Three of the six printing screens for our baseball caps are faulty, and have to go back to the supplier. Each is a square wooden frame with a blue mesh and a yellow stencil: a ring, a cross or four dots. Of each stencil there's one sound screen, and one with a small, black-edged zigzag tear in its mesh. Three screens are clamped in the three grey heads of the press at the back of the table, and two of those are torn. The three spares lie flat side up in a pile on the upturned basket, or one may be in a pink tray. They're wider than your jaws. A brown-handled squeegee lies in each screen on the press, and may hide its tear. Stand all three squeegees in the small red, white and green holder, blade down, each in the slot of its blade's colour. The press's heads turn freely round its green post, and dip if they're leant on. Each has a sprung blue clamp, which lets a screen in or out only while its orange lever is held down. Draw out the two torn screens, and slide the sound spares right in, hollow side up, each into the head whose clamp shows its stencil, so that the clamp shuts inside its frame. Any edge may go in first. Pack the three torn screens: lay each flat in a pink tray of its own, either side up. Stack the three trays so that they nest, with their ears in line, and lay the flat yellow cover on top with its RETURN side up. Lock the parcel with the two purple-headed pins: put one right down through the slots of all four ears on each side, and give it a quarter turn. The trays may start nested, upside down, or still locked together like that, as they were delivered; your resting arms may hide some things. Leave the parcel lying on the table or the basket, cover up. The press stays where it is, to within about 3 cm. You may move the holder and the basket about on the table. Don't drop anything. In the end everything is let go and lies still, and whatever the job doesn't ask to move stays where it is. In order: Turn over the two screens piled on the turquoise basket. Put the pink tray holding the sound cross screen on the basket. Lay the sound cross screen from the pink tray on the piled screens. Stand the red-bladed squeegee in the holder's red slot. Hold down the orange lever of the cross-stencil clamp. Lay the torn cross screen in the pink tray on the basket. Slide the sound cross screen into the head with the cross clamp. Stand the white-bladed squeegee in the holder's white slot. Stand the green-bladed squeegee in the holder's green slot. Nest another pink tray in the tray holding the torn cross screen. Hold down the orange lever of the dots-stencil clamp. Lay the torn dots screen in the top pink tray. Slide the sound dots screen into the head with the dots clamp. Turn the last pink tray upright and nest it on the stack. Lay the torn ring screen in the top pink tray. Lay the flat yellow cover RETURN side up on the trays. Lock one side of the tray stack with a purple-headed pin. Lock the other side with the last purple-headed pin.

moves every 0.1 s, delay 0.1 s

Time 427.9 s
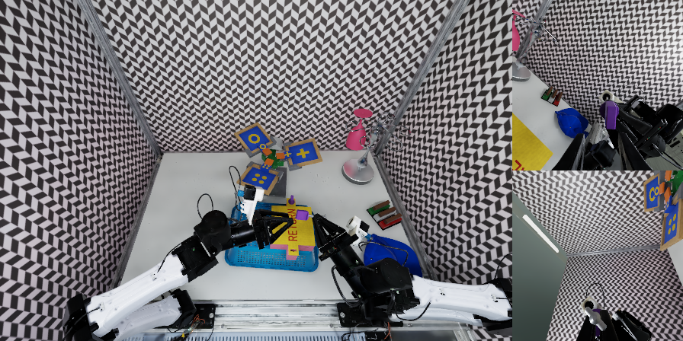C551 R536634323451483585476597506006 L521635322596495527518435426034

L511488500501502497500
L510489501501502497500
L507489499501502496500
L506488500501501496500
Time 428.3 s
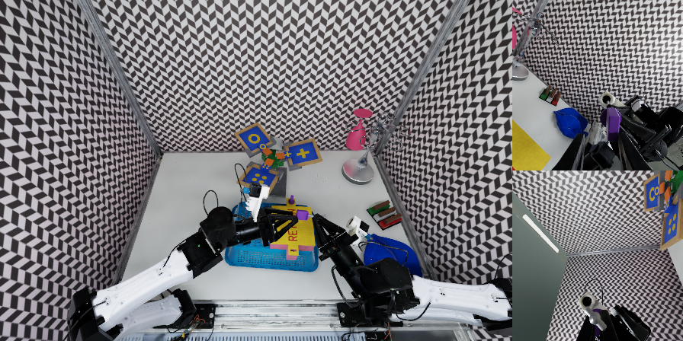C551 R536634323451483585476597506006 L524635323596496526517435426034

L507489499501501496500
L509489500501501496500
L508489501501500496500
L505489501501500496500
